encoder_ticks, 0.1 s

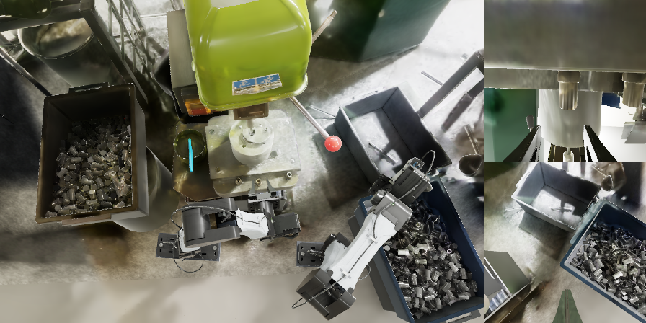R joints -38 52 50 -54 -2 -3, 191 -375 185, 46 -33 -82, -57 -82 0, 0. L joints -77 104 40 -15 -72 100, 216 4 63, 94 16 -31, -17 98 -2, 43. Camera -93 14 1183, 32 5 -95, 6 -100 -3
1612,2636,2616,1435,2028,2016,0,1171,3234,2502,1879,1232,3188,43

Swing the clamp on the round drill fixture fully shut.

1612,2636,2616,1435,2028,2016,0,1146,3078,2446,1885,1236,3182,43
